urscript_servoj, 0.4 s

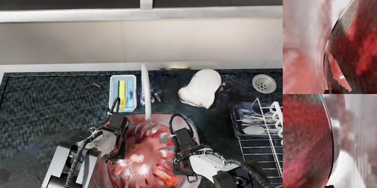R joints 20 111 52 -25 5 25, 302 -138 -50, 12 -5 -99, -11 -99 3, 0. L joints -17 127 70 -31 -7 -14, 363 140 -73, 8 11 -99, -5 -99 -12, 3. Camera 77 19 912, 49 0 -87, -2 -100 -1
servoj([0.3422, 1.9437, 0.9012, -0.4299, 0.0809, 0.4413]) # right
rq_move(255) # right
servoj([-0.2973, 2.2113, 1.2282, -0.5475, -0.1279, -0.2440]) # left
rq_move(247) # left

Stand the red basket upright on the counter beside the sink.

servoj([-0.3148, 2.2503, 1.2115, -0.4995, -0.1214, -0.2636]) # left
rq_move(245) # left
